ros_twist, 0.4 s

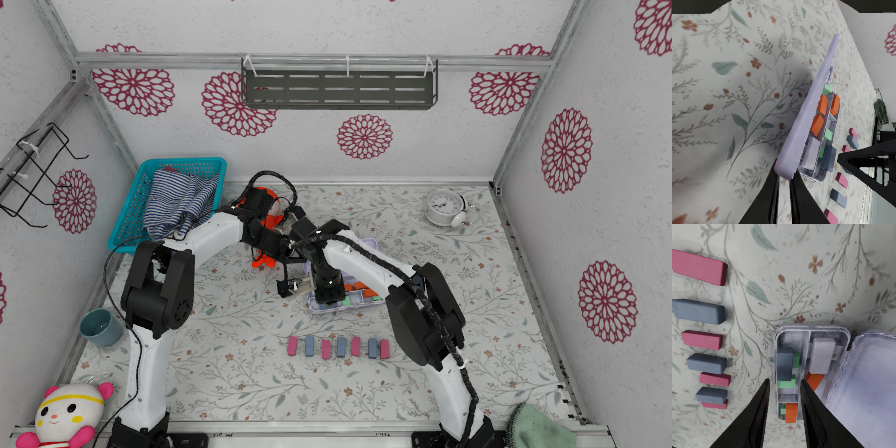R 318 -37 61, 2 1 -100, 99 17 2, 33. L 431 32 63, 1 -72 -69, -64 -53 55, 11. Camera -111 -50 875, 63 -1 -78, -1 -100 0

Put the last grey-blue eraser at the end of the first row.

right_twist: {linear: {x: 0.002, y: -0.002, z: 0.001}, angular: {x: 0.00, y: -0.01, z: -0.01}}
right_gripper: {position: 0.032}
left_twist: {linear: {x: 0.000, y: 0.000, z: 0.000}, angular: {x: 0.00, y: 0.00, z: 0.00}}
left_gripper: {position: 0.006}
